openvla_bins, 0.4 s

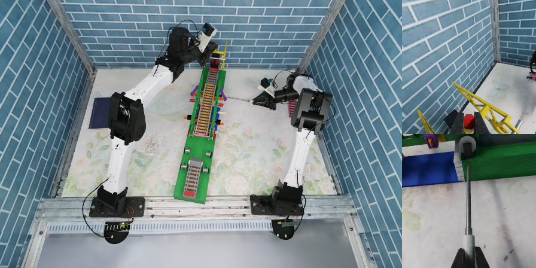R 260 -154 1045, -86 13 50, 21 -80 56, 12. L 52 -352 875, 76 -44 47, 58 79 -20, 12. Camera 890, 2 -49 -87

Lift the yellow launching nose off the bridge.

134 142 137 126 132 132 0 113 117 99 138 130 122 0
